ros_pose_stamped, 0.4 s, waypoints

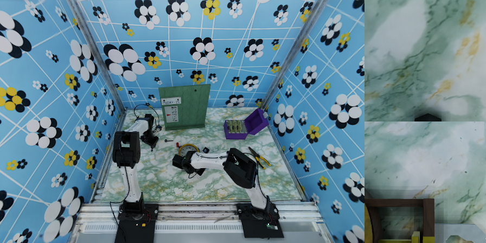R 249 -34 25, 46 -39 -80, -65 -76 -1, 15. L 390 286 22, 2 0 -100, -51 -86 -1, 39. Camera -129 66 893, 64 1 -77, 0 -100 -2
right_pose: {position: {x: 0.2491, y: -0.0337, z: 0.0246}, orientation: {x: 0.890, y: -0.331, z: 0.295, w: 0.107}}
right_gripper: {position: 0.0153}
left_pose: {position: {x: 0.3904, y: 0.2857, z: 0.0225}, orientation: {x: -0.965, y: 0.263, z: -0.008, w: 0.003}}
left_gripper: {position: 0.0390}

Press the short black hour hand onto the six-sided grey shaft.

right_pose: {position: {x: 0.2490, y: -0.0338, z: 0.0246}, orientation: {x: 0.890, y: -0.332, z: 0.296, w: 0.107}}
right_gripper: {position: 0.0000}
left_pose: {position: {x: 0.3864, y: 0.2857, z: 0.0178}, orientation: {x: -0.965, y: 0.262, z: -0.001, w: 0.002}}
left_gripper: {position: 0.0395}
